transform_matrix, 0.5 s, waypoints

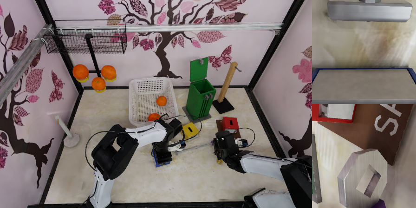R 307 -239 48, 73 -7 -68, -68 -21 -71, 24. L 244 51 31, -1 2 -100, -97 -25 0, 72. Camera -139 77 873, 65 -1 -76, -2 -100 -1
right matrix: 0.088 -0.677 0.731 0.307 -0.976 -0.207 -0.074 -0.239 0.201 -0.706 -0.679 0.048; gripper: 0.024
left matrix: 0.252 -0.968 -0.008 0.244 -0.967 -0.252 0.022 0.051 -0.023 0.002 -1.000 0.031; gripper: 0.072

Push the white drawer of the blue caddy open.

right matrix: 0.090 -0.677 0.731 0.307 -0.975 -0.208 -0.073 -0.239 0.201 -0.706 -0.679 0.049; gripper: 0.000
left matrix: 0.238 -0.971 0.001 0.244 -0.971 -0.238 -0.006 0.048 0.006 0.000 -1.000 0.041; gripper: 0.061
